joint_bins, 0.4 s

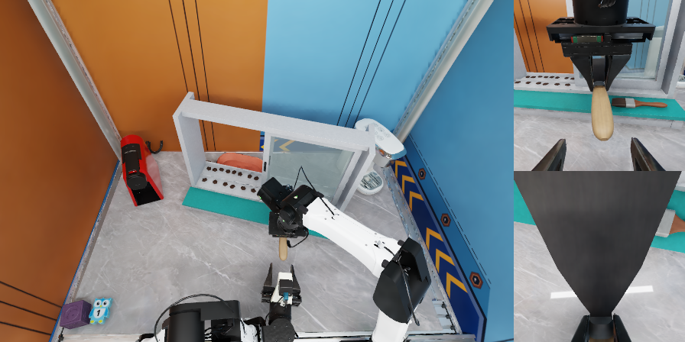R joints 41 107 95 -67 8 45, 312 -63 143, 23 -1 -97, -7 -100 -1, 20. L joints -85 119 42 80 -78 3, 201 -49 132, 99 -12 1, -12 -99 -2, 54. Camera -54 52 901, 62 -4 -78, -3 -100 3

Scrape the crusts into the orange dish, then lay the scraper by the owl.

128 128 128 128 128 129 0 128 128 128 128 128 128 145
